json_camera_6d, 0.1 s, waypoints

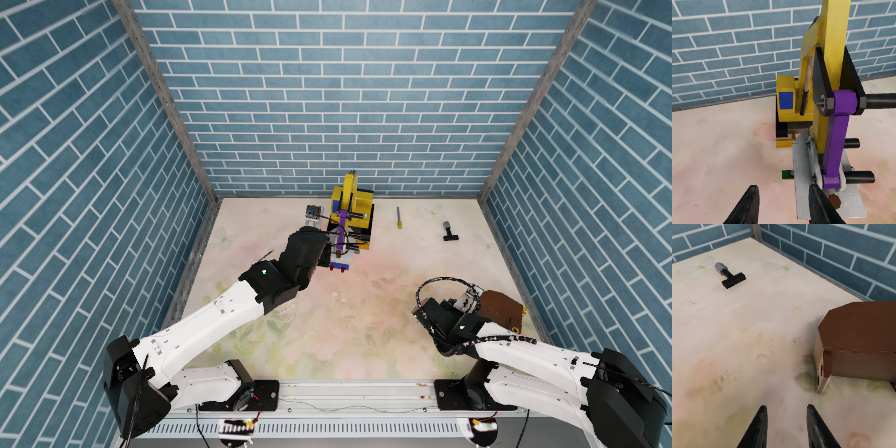R 358 237 819, 51 -21 83, 79 49 -36, 29. L -48 29 730, 17 -42 89, 98 16 -11, 36. Camera 874, 1 -64 -77
{"right": {"position": [0.358, 0.237, 0.819], "rotation": [0.334, -0.845, -0.417, 0.791, 0.492, -0.364], "gripper": 0.029}, "left": {"position": [-0.048, 0.029, 0.730], "rotation": [0.098, -0.890, -0.444, 0.980, 0.164, -0.111], "gripper": 0.036}}

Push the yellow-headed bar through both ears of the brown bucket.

{"right": {"position": [0.379, 0.243, 0.821], "rotation": [0.307, -0.851, -0.427, 0.752, 0.492, -0.439], "gripper": 0.028}, "left": {"position": [-0.048, 0.029, 0.730], "rotation": [0.098, -0.891, -0.443, 0.979, 0.167, -0.120], "gripper": 0.036}}
